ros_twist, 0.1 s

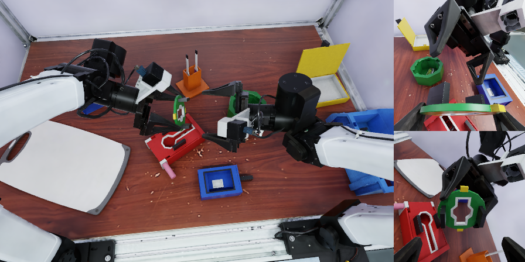R 268 -40 172, 25 95 -17, 71 -6 70, 95. L 285 28 166, -20 -93 -31, -98 18 9, 82. Camera 10 11 617, 44 -5 -90, -9 -100 0

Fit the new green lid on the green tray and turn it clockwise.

right_twist: {linear: {x: 0.002, y: 0.033, z: -0.006}, angular: {x: 0.00, y: 0.09, z: 0.08}}
right_gripper: {position: 0.096}
left_twist: {linear: {x: 0.000, y: 0.000, z: 0.000}, angular: {x: 0.00, y: 0.00, z: 0.00}}
left_gripper: {position: 0.072}
